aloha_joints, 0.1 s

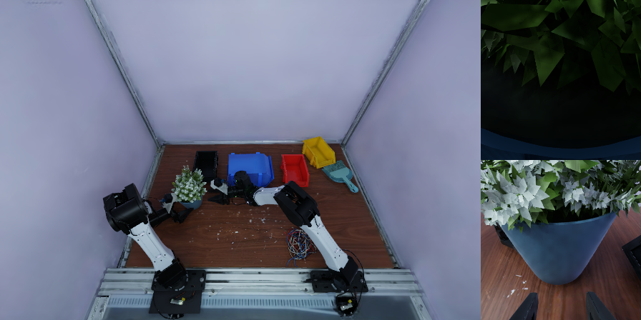R joints 46 145 92 34 -46 -12, 344 216 55, -5 97 -22, 100 4 -2, 45. L joints 37 119 44 -15 82 89, 315 332 36, 60 -79 -14, -80 -61 1, 89. Camera -124 56 881, 64 2 -77, 1 -100 -1
[0.641, 2.069, 0.766, -0.257, 1.430, 1.550, 0.98, 0.795, 2.524, 1.608, 0.596, -0.805, -0.216, 0.49]

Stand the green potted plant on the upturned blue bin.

[0.645, 2.074, 0.773, -0.276, 1.432, 1.574, 0.98, 0.795, 2.524, 1.608, 0.596, -0.805, -0.216, 0.49]
